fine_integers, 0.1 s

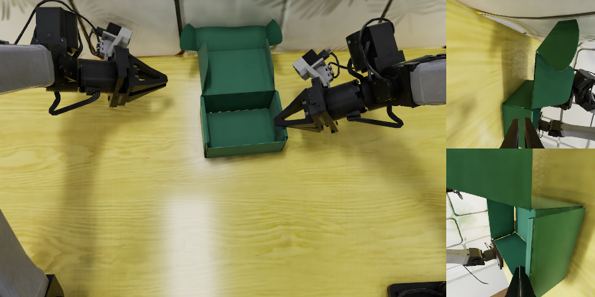R 319 -63 68, -1 87 -49, 4 -49 -87, 0. L 409 158 78, 18 -90 -40, 3 -41 91, 8. Camera 5 65 635, 42 -3 -91, -5 -100 1
31934,-6285,6805,-20799,-432,-160,0,40881,15759,7847,19847,1542,1615,759

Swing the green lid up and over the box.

32016,-6383,6098,-20930,-343,-243,0,42623,14656,7319,19335,1543,1647,0
